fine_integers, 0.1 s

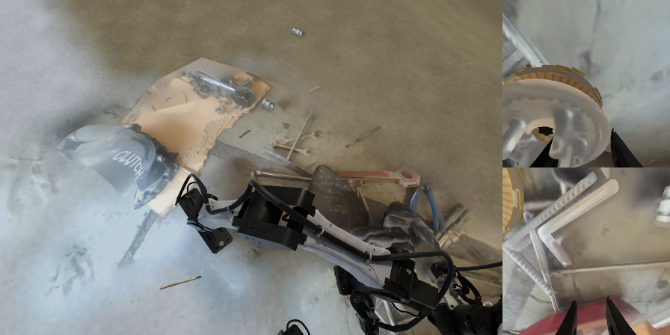R 306 -315 83, -1 0 -100, 86 -50 -1, 26. L 208 -134 54, 1 1 -100, -85 52 0, 47. Camera 0 0 812, 24 32 -92, 79 -61 0
30556,-31529,8304,-27142,-15617,124,2553,20815,-13395,5423,-15310,27316,115,4662

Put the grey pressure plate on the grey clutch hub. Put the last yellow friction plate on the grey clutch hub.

30546,-31525,8302,-27137,-15618,121,2566,20939,-13835,5446,-15681,27168,-70,2970
